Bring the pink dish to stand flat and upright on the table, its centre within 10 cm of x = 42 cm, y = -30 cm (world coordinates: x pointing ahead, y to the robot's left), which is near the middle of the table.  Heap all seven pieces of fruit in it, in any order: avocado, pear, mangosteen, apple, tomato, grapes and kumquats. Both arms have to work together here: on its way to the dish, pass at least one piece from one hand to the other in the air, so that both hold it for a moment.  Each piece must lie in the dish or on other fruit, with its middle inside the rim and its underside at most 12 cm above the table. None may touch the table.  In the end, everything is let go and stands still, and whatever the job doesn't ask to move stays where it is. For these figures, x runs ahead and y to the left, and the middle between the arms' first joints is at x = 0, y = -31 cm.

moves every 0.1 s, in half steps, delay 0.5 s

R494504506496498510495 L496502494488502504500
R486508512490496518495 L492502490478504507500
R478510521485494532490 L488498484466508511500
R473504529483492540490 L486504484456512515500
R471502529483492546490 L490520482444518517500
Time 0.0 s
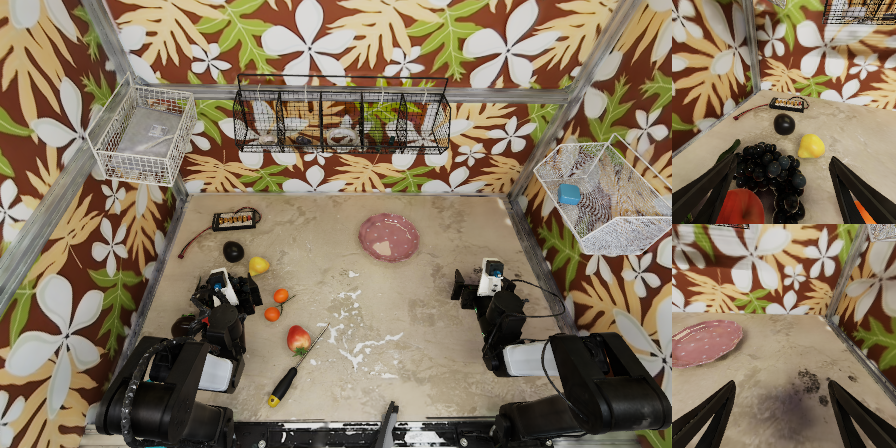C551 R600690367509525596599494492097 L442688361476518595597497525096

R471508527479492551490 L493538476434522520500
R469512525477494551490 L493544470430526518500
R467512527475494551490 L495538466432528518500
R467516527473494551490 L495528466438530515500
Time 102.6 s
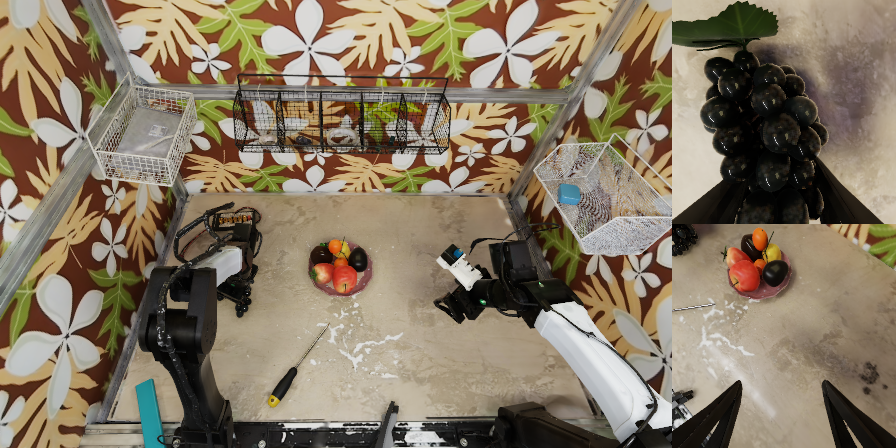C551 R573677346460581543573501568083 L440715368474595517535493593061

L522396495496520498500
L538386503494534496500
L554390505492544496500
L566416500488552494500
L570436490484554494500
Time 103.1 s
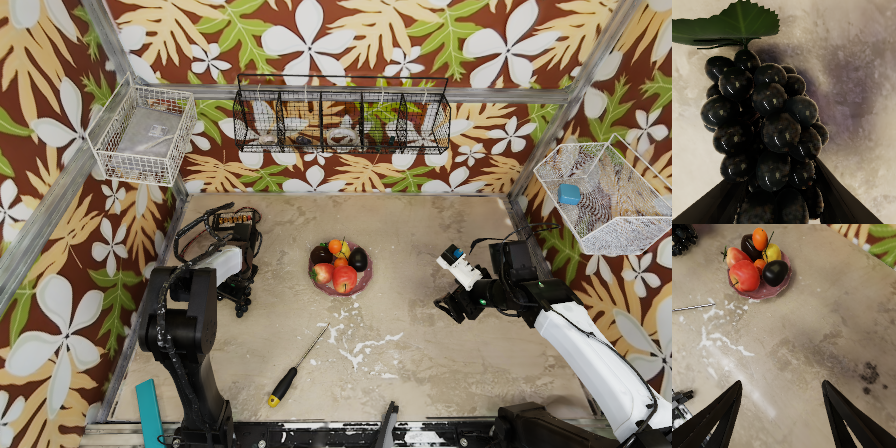C551 R573677346460581543573501568083 L441714366475596515535495593061

L568446490484556492500
L566450496486556492500
L564456498488558492500
L564462498488558492500
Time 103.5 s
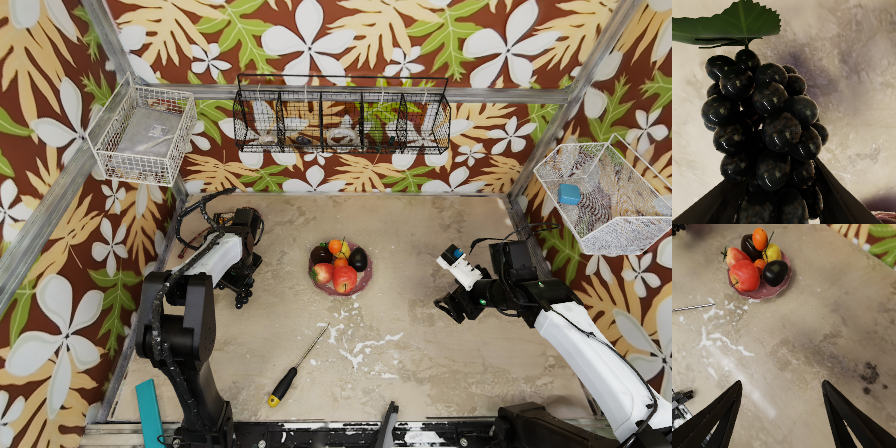C551 R573677346460581543573501568083 L448702369481597516551496586061

L564466496488558492500
L564464498490558492500
L562462501492558490500
L562462501494558490500
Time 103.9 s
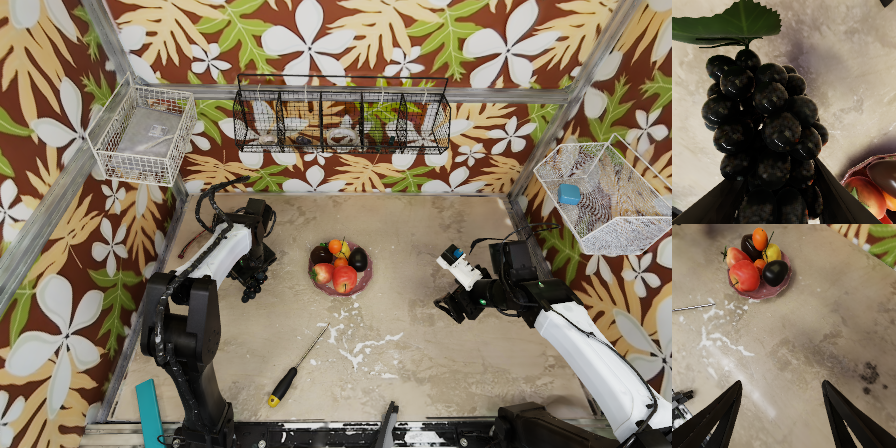C551 R573677346460581543573501568083 L458696369490598514572497569060

L562462501496560488500
L562462499496560488500
L564462498498560488500
L564462498500560488500
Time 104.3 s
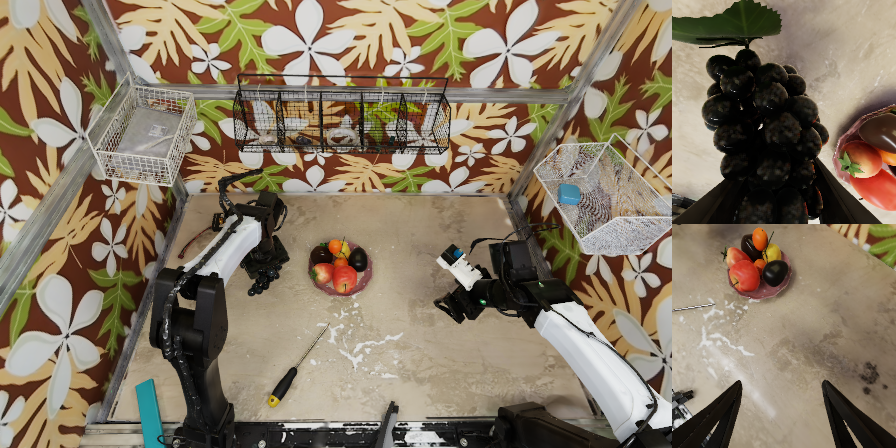C551 R573677346460581543573501568083 L467693370498599511588497547060

L564462498500560486500
L564460498502560486500
L564460498504558486500
L566460496504558484500
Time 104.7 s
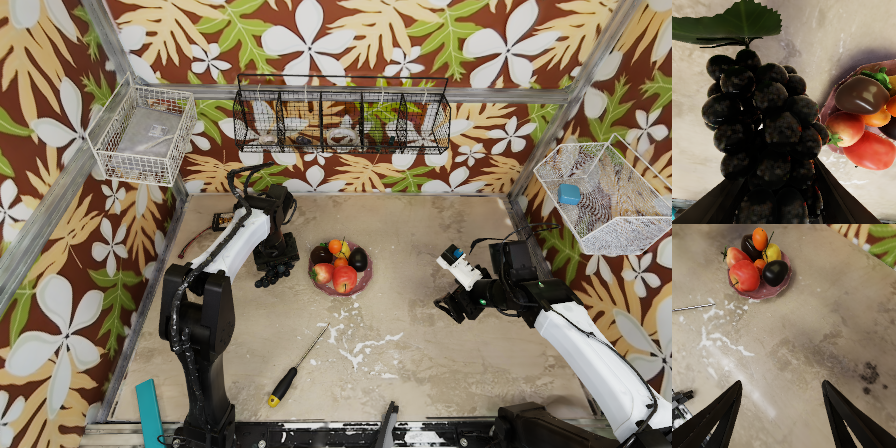C551 R573677346460581543573501568083 L476689371507599508597492521060

L568458496506560484500
L570458498508560482500
L572458496508560482500
L574456496510558480500
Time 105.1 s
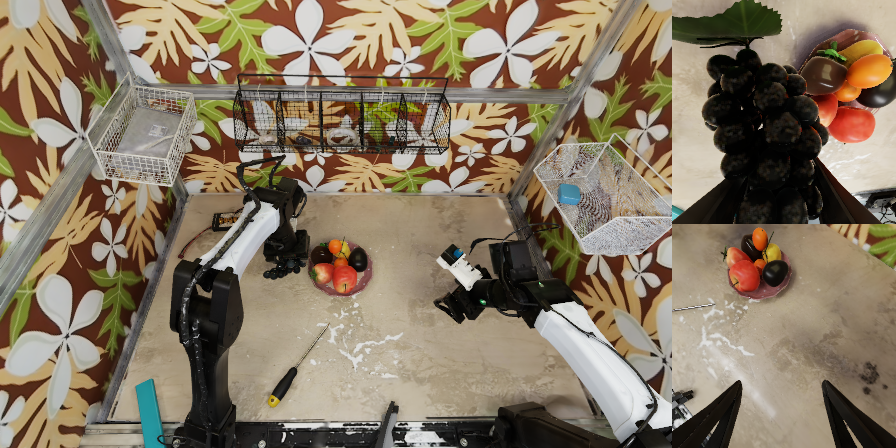C551 R573677346460581543573501568083 L486686372516599505598485490060

L576458496512558480500
L578460494512558480500
L580476494513558478500
L582492496513558478500
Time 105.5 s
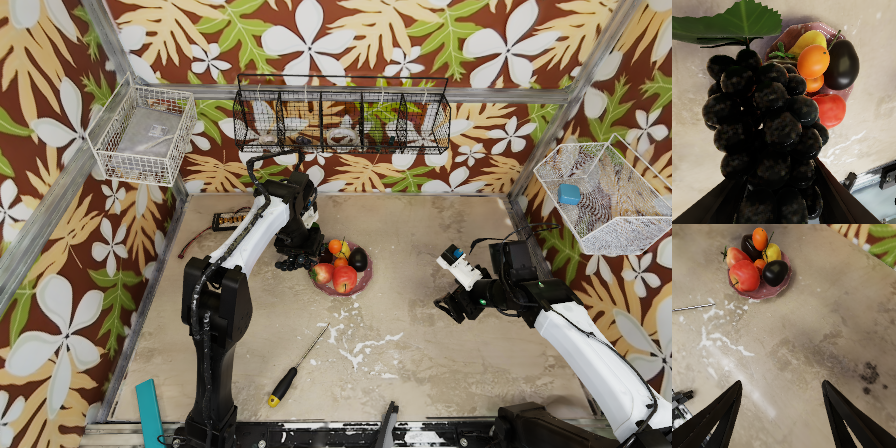C551 R573677346460581543573501568083 L494683374523597502592479466060

L564518494513552478500
L550528501513544478500
L536528503516534480500
L528510505514524484500
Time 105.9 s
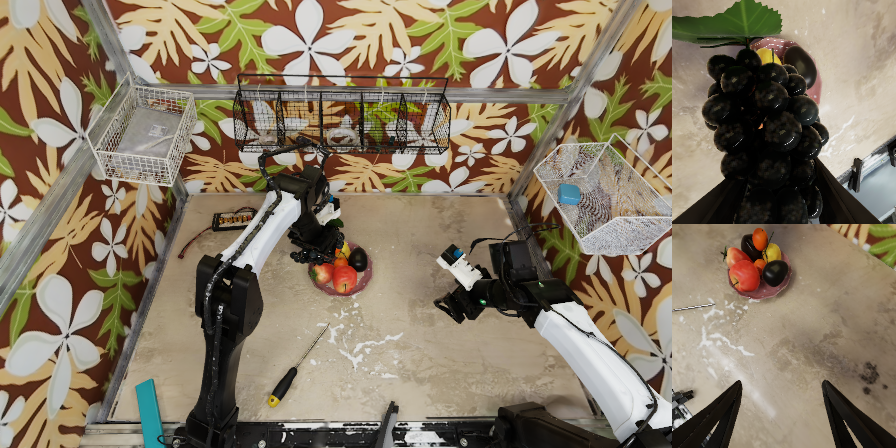C551 R573677346460581543573501568083 L504680375531595500578475442060

L524500507512516486500
L522494509512510486500
L518500504508506488500
L516500500506504490500
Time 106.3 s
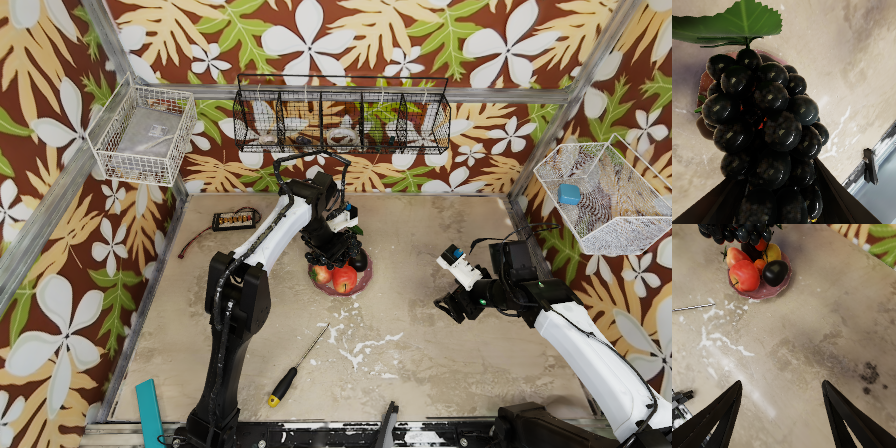C551 R573677346460581543573501568083 L510688373536593494562472427060

L516488504506504490500
L516484504508504490500
L514488502506504490500
L514492500504504492500
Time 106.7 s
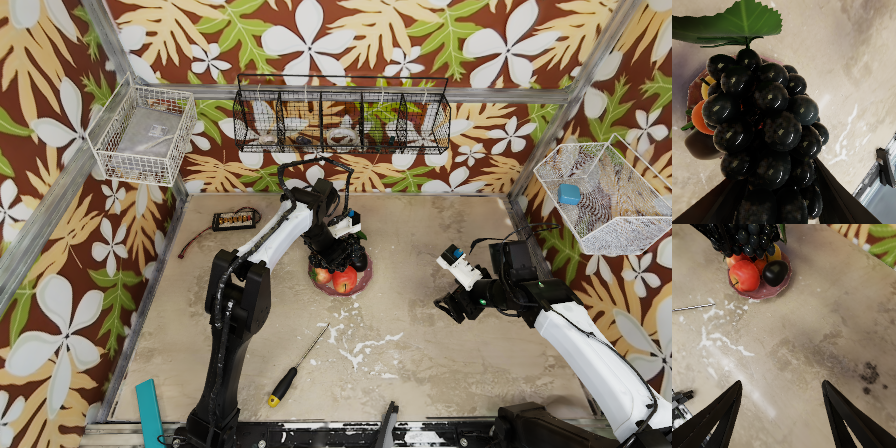C551 R573677346460581543573501568083 L511694374538592495558472423060

L512490500504502494500
L510486498504502494500
L510486498504502494500
L510486498504502494521
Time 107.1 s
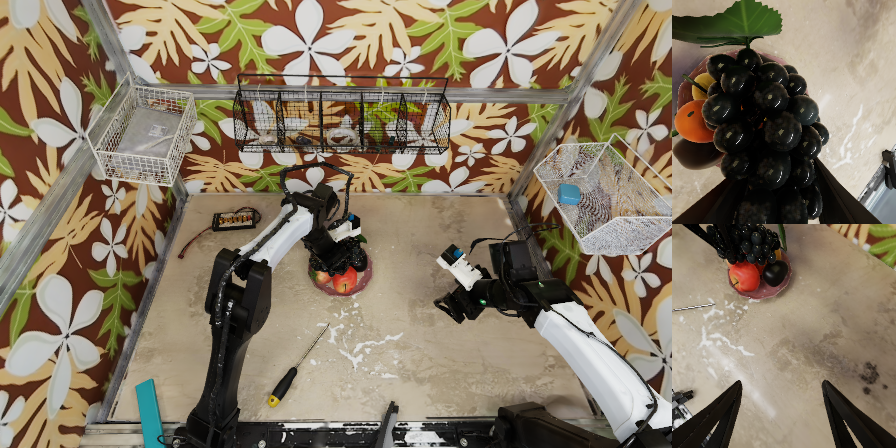C551 R573677346460581543573501568083 L512696374539592495556472422060

L510486500504502494521
L508486498504500496513
L504484494
L504482494
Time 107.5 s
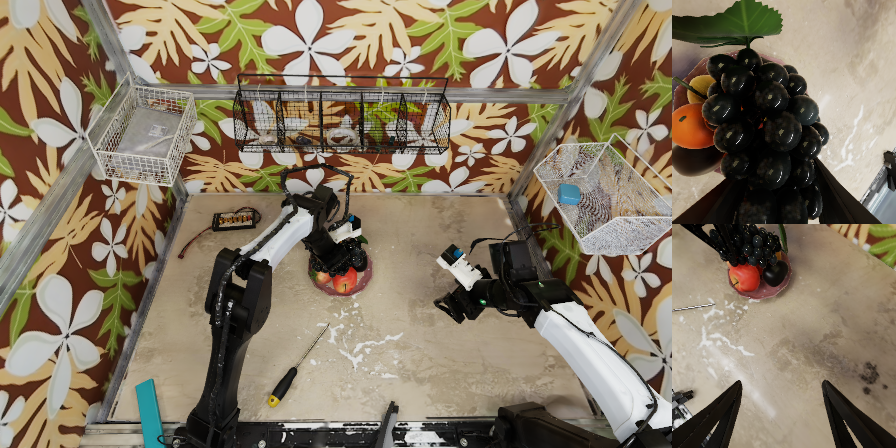C551 R573677346460581543573501568083 L512696374540592495556472422060

L504480494
L504480494
L504484494
L502490496
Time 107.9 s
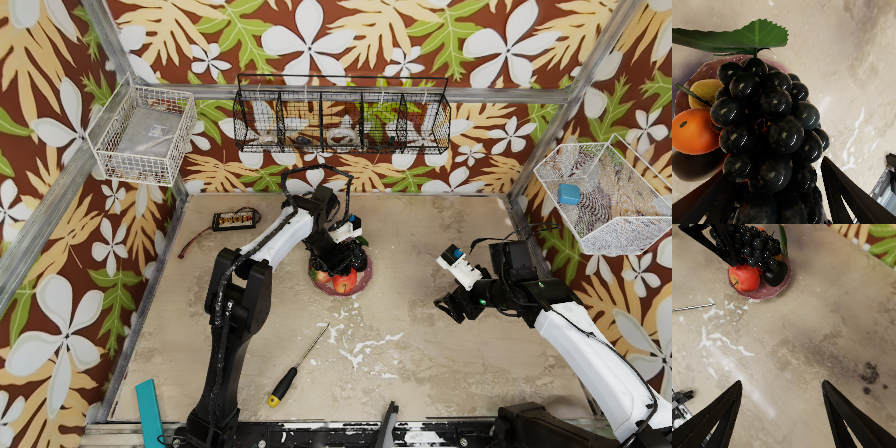C551 R573677346460581543573501568083 L512697375541591497556472422080

hold
hold
hold
hold
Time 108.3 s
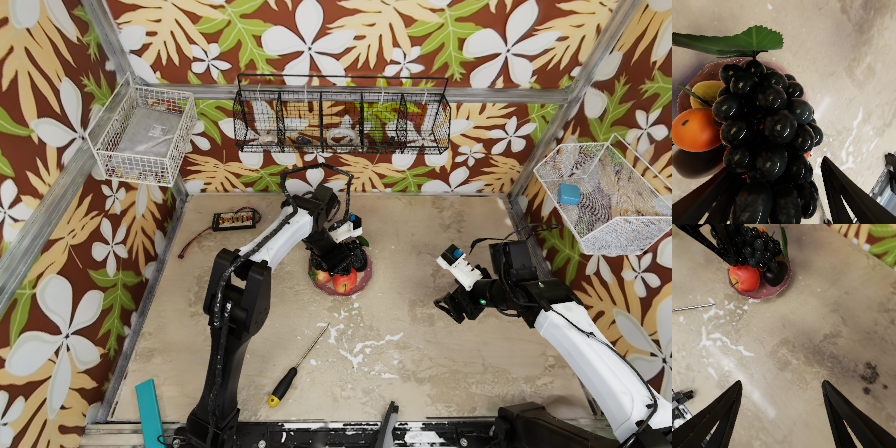C551 R573677346460581543573501568083 L513695374541591498555473421080

L500502502498500500516
L498502504498500500516
L492494504500500500508
L486486508
L474474507
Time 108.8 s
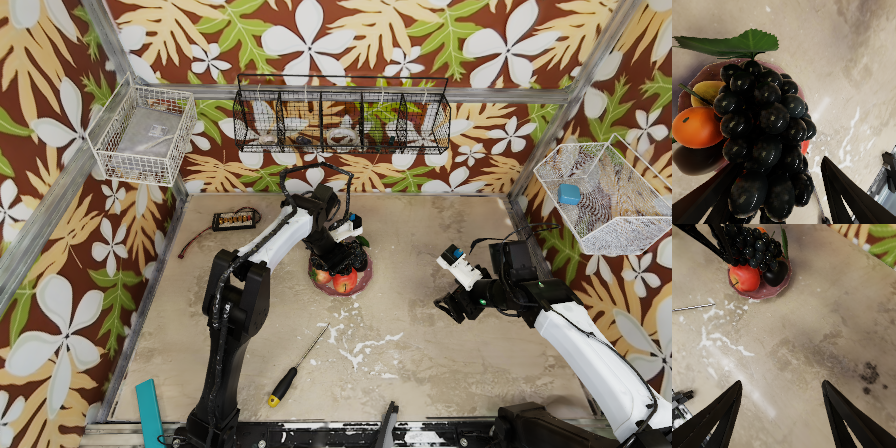C551 R573677346460581543573501568083 L513694374542591497555472421083

L466462505
L452444503
L442432503
L438426503
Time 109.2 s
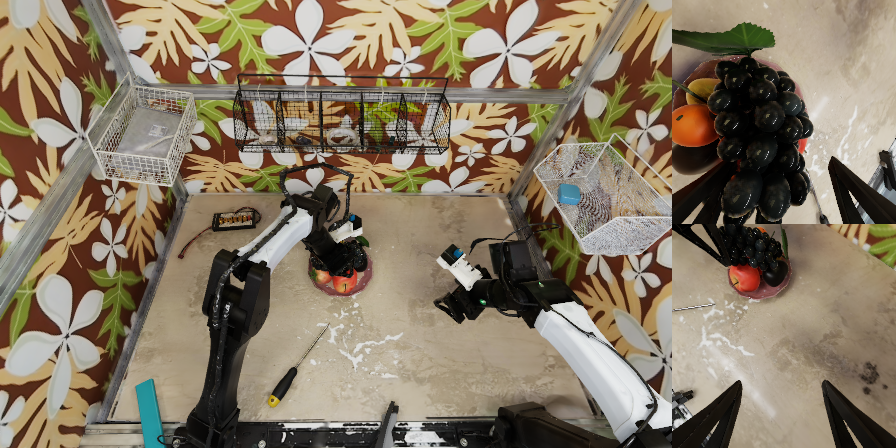C551 R573677346460581543573501568083 L513694373542591496555471422095

L440428501
L442432497504504500500
L442438493
L450446495
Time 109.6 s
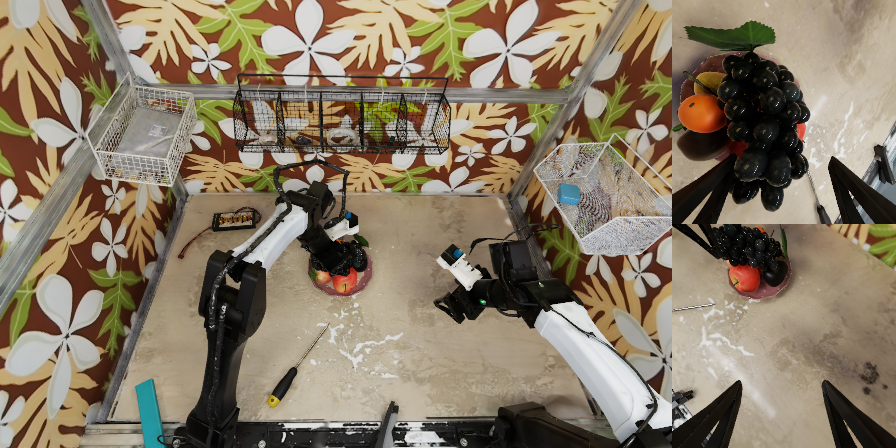C551 R573677346460581543573501568083 L508689372542591495556470423095

L458456497
L472472497
L482486498
L490490502
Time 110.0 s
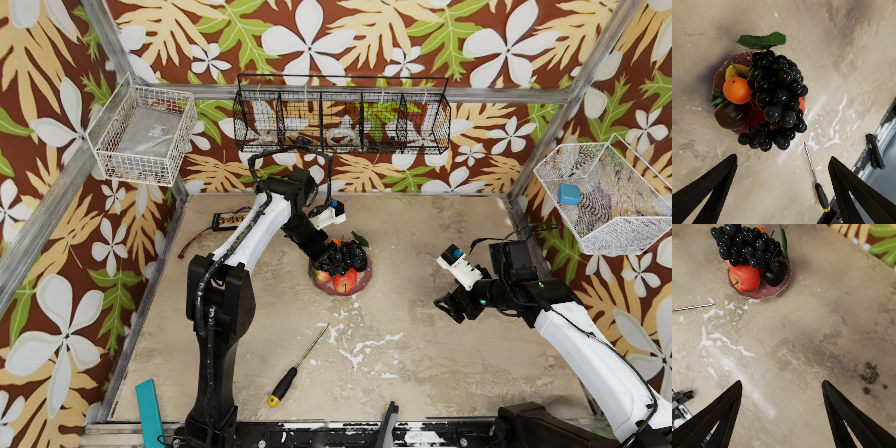C551 R573677346460581543573501568083 L500678373542591496556471423095

L492490506
L492490508506504500500
L492492510506504500500
L492494510
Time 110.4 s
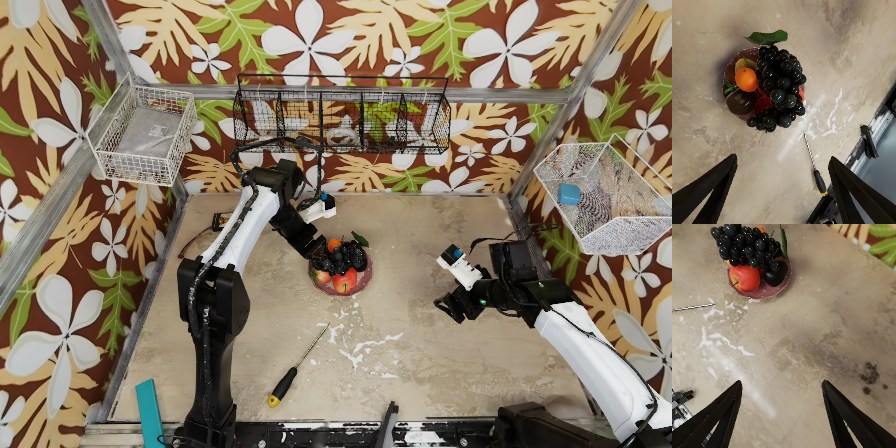C551 R573677346460581543573501568083 L495674371542591495556470423095

L494498506
L496504502
L500504502
L500504500
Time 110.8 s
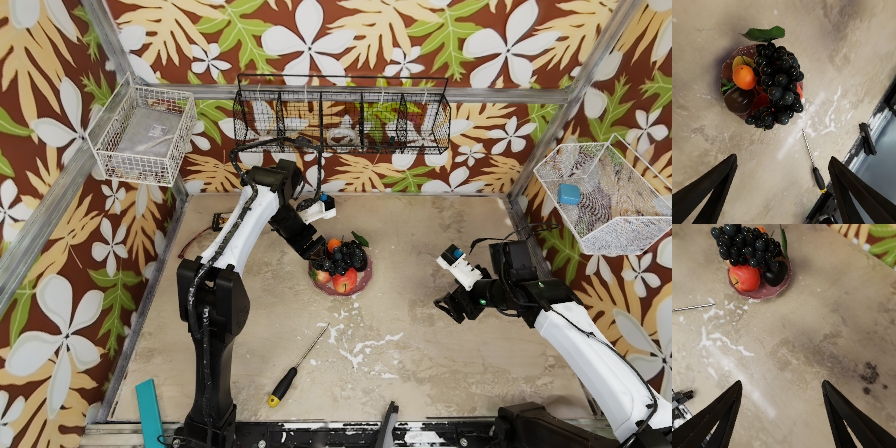C551 R573677346460581543573501568083 L495673371542591495555471422095

L500504500
L500504502
L500504502
L500504502
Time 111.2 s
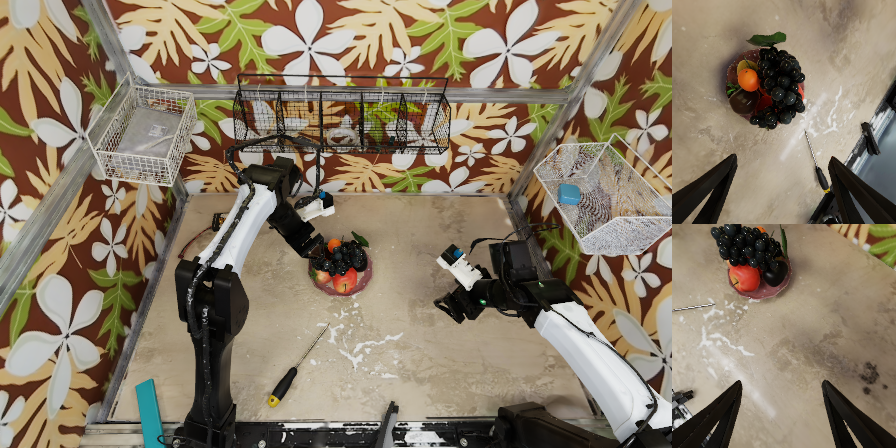C551 R573677346460581543573501568083 L494672372542591497554472421095

L500504500
L500504500
L500504500
L500504500
